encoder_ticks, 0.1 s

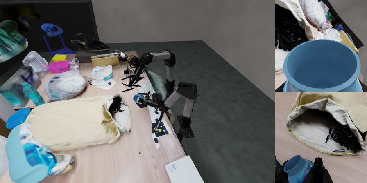R joints 20 104 110 -56 -12 -1, 433 -30 273, 51 42 -75, 47 -86 -16, 15. L joints -26 96 28 63 10 -47, 380 16 151, 81 -59 -10, -34 -59 73, 83. Camera 461 783 954, -7 -73 -68, -100 9 0
2279,3230,3305,1406,1908,2036,15,1757,3145,2372,2765,2162,1512,83

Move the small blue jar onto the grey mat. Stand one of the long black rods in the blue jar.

2302,3267,3317,1483,1856,1972,0,1704,3223,2380,2847,2150,1405,42
